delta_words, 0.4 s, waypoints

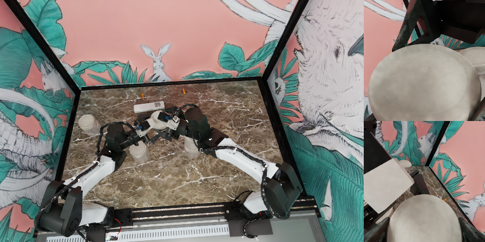R -98 698 401, -85 28 46, 36 -32 87, 82. L -114 749 415, 83 9 56, 50 32 -80, 84. Camera 992, -2 87 49, 100 2 0

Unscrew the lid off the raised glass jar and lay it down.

R up 2 near 4 tipnear 1 ccw 13 tipright 4 close 17 L left 2 down 6 tipnear 4 cw 11 tipleft 4 close 19
